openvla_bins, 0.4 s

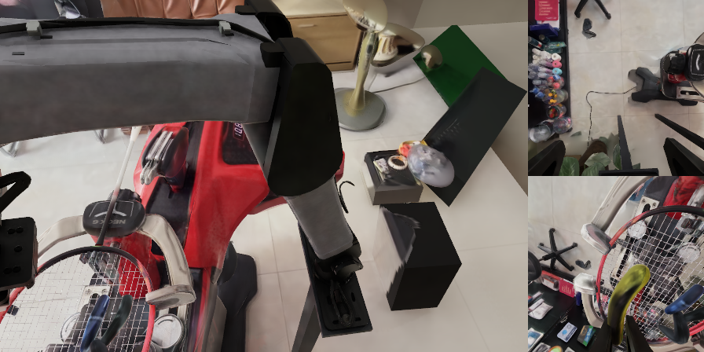R -269 123 331, -28 66 70, 90 -9 44, 13. L -90 390 30, -44 59 68, -10 -78 61, 92. Camera 1508, 0 -63 -78

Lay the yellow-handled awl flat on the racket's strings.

130 174 126 135 122 99 0 128 128 128 128 128 128 255
